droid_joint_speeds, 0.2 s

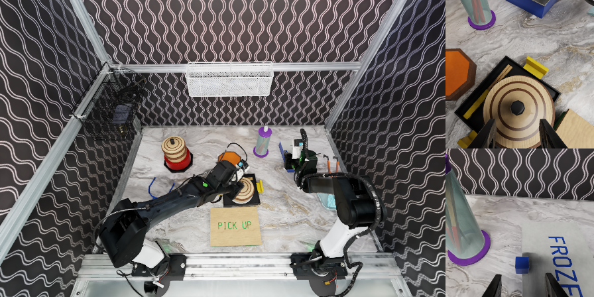R joints 4 101 42 37 -2 0, 465 -269 97, 92 9 -38, 10 -100 -1, 39. L joints -48 85 57 -15 2 0, 278 -5 142, 47 -54 -70, -75 -66 1, 42. Camera -124 53 879, 62 1 -78, 0 -100 -1

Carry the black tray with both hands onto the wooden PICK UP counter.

[-0.03, -0.11, -0.04, -0.17, -0.26, -0.26, 0.57, 0.24, -0.04, 0.06, -0.20, 0.32, 0.42, 0.55]
